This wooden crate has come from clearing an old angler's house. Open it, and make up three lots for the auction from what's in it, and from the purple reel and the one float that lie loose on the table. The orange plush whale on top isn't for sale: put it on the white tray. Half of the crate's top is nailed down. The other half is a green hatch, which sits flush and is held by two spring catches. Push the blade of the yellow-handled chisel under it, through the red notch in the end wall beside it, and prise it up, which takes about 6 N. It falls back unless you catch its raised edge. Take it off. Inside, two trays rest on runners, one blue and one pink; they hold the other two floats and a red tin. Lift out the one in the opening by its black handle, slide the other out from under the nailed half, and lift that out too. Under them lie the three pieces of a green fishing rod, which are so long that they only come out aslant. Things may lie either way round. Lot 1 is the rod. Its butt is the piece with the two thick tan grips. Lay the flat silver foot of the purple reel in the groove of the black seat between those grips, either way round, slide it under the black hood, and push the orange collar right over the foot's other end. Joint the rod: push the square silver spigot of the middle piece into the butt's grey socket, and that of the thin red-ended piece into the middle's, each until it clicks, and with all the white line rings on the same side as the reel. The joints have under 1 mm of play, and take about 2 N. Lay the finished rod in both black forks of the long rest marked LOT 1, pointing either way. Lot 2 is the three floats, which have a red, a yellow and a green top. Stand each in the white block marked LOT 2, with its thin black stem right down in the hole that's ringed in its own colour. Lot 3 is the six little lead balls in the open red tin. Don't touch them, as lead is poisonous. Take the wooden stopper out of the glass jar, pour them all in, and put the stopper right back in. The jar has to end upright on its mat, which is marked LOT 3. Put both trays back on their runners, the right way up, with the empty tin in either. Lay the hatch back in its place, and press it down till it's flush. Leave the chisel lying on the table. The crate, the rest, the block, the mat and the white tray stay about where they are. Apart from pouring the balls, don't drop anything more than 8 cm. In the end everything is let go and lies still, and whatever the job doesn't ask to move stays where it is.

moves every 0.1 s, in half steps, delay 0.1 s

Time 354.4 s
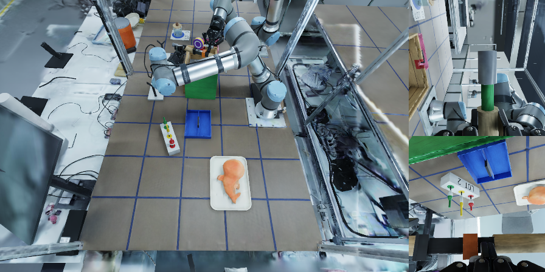C561 R511663477471553420594500466000 L477665488535502594500400502024

R492500504
R492500504
R492500504
R492500504
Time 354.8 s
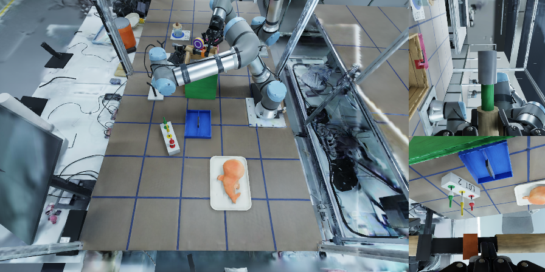C561 R510663477471553420594500466000 L477665488535502594500400502024

R494500504
R494500502
R496500502
R496500502
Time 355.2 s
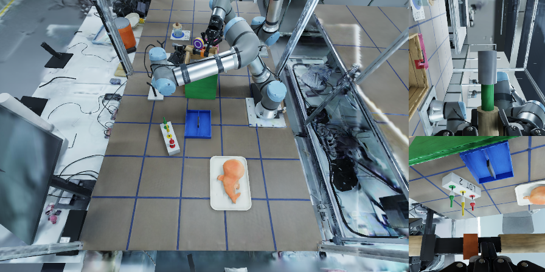C561 R509663478471553420594500466000 L477665488535502594500400502024

hold
R496500502
hold
R496500502
R496500502
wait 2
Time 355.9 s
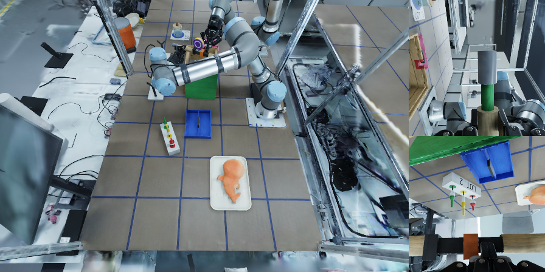C561 R508663478471553420594500466000 L477665488535502594500400502024

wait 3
R506498500502504500500
R512494498502508500500
R516490500502510500530
R520486499502508500530
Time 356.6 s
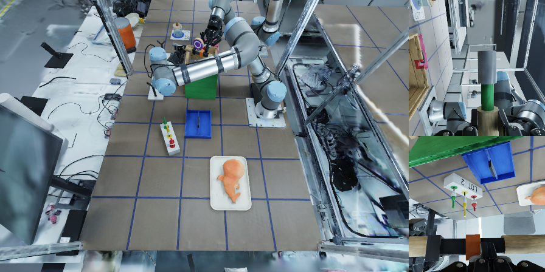C561 R508663478470553421594500465000 L477665488535502594500400502024

R520484505502506500530
R520484511500504500530
R527476527500502498519
R535466543500502498505
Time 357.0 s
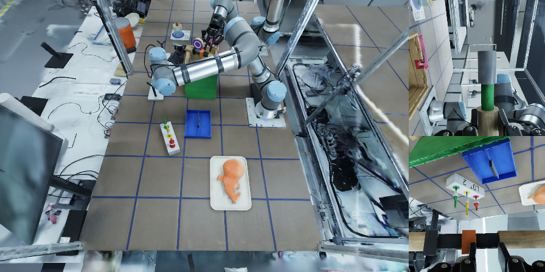C561 R510661478468554422592500462027 L477665488535502594500400502024

R544454561
R550444575
R542454561
R531468543
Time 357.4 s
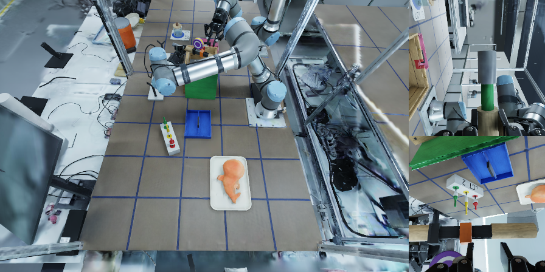C561 R514656485468554422592500461030 L477665488535502594500400502024

R521482525
R512492514
R506498506
hold
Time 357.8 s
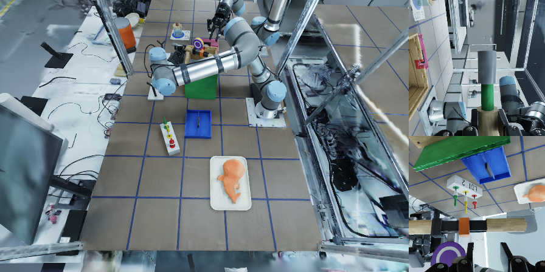C561 R517653489468554422592500461030 L477665488535502594500400502024

hold
R498504496
R496502496
R498502496 L494488500496504512490
R498502496 L488476500495508524490
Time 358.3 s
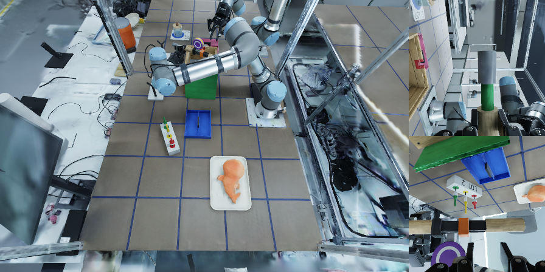C561 R518653490468554422592500461030 L477665488535502594500400502024

L482464500491512538490
L478454501487514548490
L476448501485516554490
L474444501486518558490
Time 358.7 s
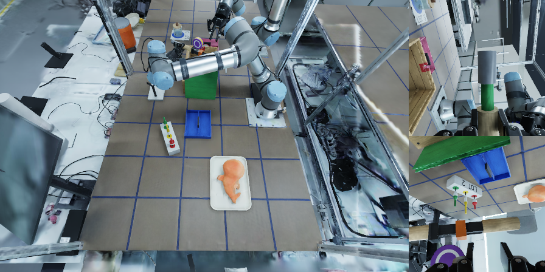C561 R517653489468554422592500461030 L475662488538510592514401505024

L474446501486518562490
L472450501486518562490
L472456499486518562490
L472460499484518562490
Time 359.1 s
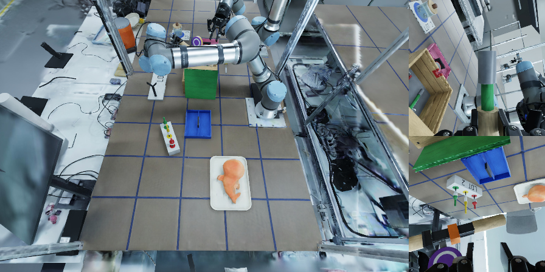C561 R517653489468554422592500461030 L471656488540525588538408509024

L472466499484518562490
L472470501484518562490
L470476501484520562490
L470480501486520562490
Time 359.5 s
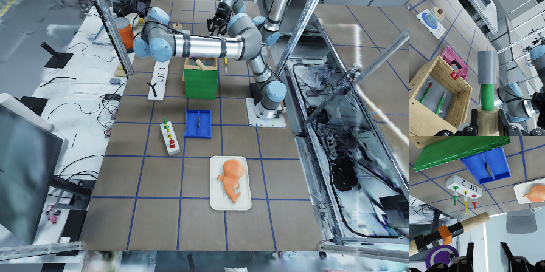C561 R518653489468554422592500461030 L468652488538541583561422511024

L470482499486520562490
L470484499486518562490
L470488499486518562490
L470490499484518562490
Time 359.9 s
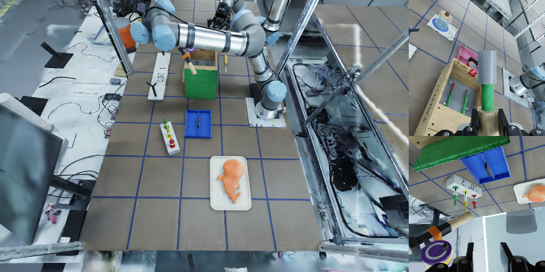C561 R518653489468554422592500461030 L464650488532555577580441510024

L468494501484518562490
L468494501484518562490
L468496501484520562490
L470496501486520562490
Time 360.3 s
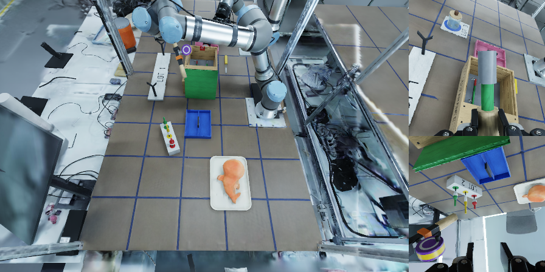C561 R518653489468554422592500461030 L461649488521567571593464506024

L470498501486520562490
L470498499486520562490
L470498499486518562490
L468498499484518562490
